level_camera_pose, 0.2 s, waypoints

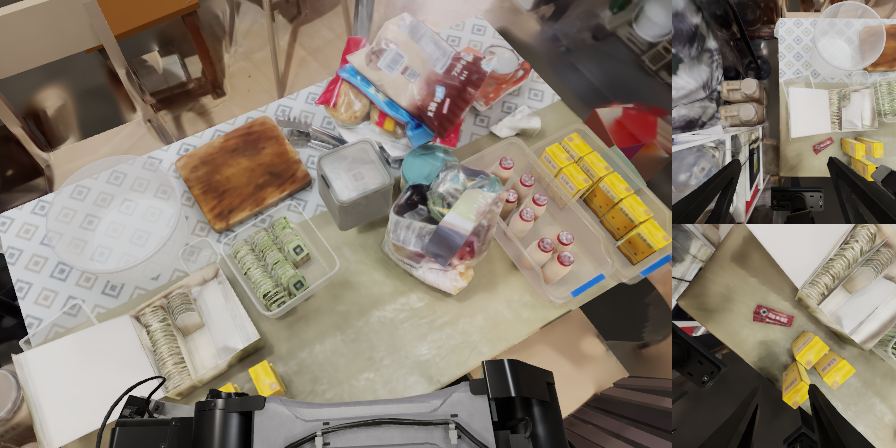R -151 680 26, -25 96 10, 30 -2 95, 50. L -402 522 11, -23 88 41, 87 1 49, 92. Camera 828, 0 90 44, 100 0 0
R462670257475596510530498595050 L399631253477588541587501549092

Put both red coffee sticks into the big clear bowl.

R458669254477597501503500600051
